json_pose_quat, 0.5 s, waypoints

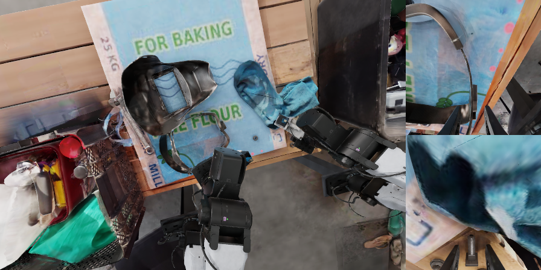R 247 -113 13, 0 0 -100, 77 -64 0, 32. L 224 211 90, 0 1 -100, -96 -29 0, 30. Camera 432 235 623, -19 -6 -98, -23 -97 10
{"right": {"position": [0.247, -0.113, 0.013], "rotation": [0.001, 0.906, 0.423, -0.001], "gripper": 0.032}, "left": {"position": [0.224, 0.211, 0.090], "rotation": [0.002, -0.803, 0.596, 0.003], "gripper": 0.030}}

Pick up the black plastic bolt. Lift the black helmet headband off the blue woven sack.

{"right": {"position": [0.247, -0.113, 0.014], "rotation": [0.001, 0.913, 0.409, -0.001], "gripper": 0.000}, "left": {"position": [0.224, 0.211, 0.089], "gripper": 0.000}}
